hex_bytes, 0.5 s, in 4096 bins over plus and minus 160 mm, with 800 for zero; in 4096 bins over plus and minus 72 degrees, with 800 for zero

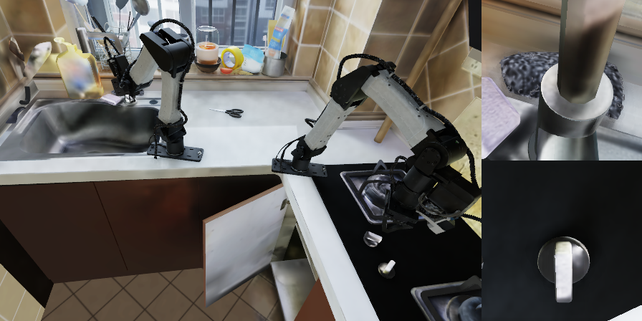R 434 556 435, -1 100 2, -45 2 -89, 49. L -432 546 1065, -35 43 83, 90 -11 43, 6. Camera 663, 5 65 75, 100 -8 0

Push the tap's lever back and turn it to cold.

8008008008008008007818088F186A92177AA08FCC
